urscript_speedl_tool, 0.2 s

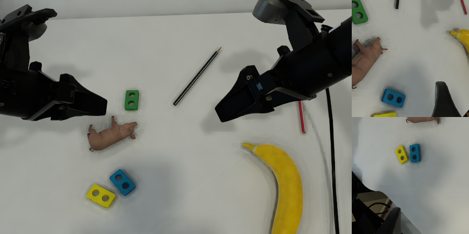R 79 392 266, -67 75 -2, 63 57 53, 100. L -133 394 271, 66 71 25, 74 -57 -36, 41. Camera 587, -3 84 54, 100 4 0

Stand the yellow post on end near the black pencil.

speedl(in_tool([-0.040, 0.037, 0.007, 0.20, 0.21, 1.45]), a=5) # right
rq_move(0) # right
speedl(in_tool([-0.082, -0.097, 0.071, 0.22, -0.39, -1.44]), a=5) # left
rq_move(170) # left
